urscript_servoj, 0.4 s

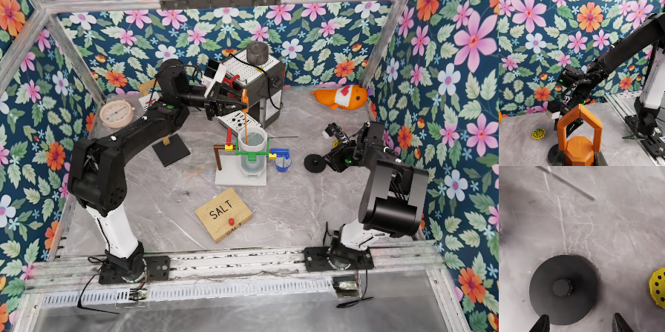R joints -20 83 42 -19 -33 -46, 330 -331 81, 56 36 -75, 57 -82 3, 43. L joints -26 105 83 28 77 -6, 334 -42 348, -23 -97 0, -97 23 0, 16. Camera -188 -35 875, 53 -2 -85, -5 -100 -1
servoj([-0.3562, 1.4460, 0.7344, -0.3282, -0.5731, -0.8036]) # right
rq_move(133) # right
servoj([-0.4588, 1.8250, 1.4534, 0.4945, 1.3504, -0.0962]) # left
rq_move(209) # left

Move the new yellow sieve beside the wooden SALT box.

servoj([-0.2997, 1.4312, 0.8180, -0.3844, -0.3542, -0.4297]) # right
rq_move(130) # right
rq_move(255) # left
